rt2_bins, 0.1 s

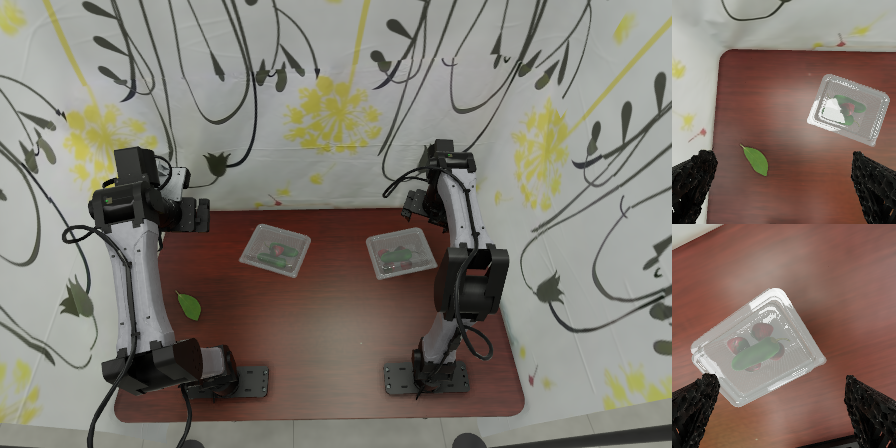R 339 -264 177, 12 -1 -99, -38 -92 -3, 90. L 276 292 314, 49 3 -87, 1 -100 -3, 94. Camera -176 -32 969, 55 0 -84, -2 -100 -1

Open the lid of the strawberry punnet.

0 130 129 124 129 131 126 12 128 128 128 128 128 128 0
